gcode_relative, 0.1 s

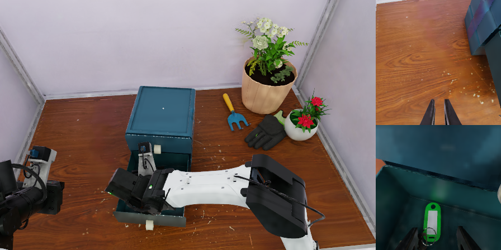R 282 83 105, 79 5 -61, 8 -100 2, 43. L 210 304 191, 70 -14 -70, -19 -98 0, 13. Camera -115 4 776, 65 -6 -76, -9 -100 0

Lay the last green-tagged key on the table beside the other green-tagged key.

T1 G91 G1 X-0.3 Y-0.2 Z-0.2 A0.1 B-0.1 C-0.1 S42.9
T2 G91 G1 X0.0 Y0.0 Z0.0 A0.0 B0.0 C0.0 S12.2
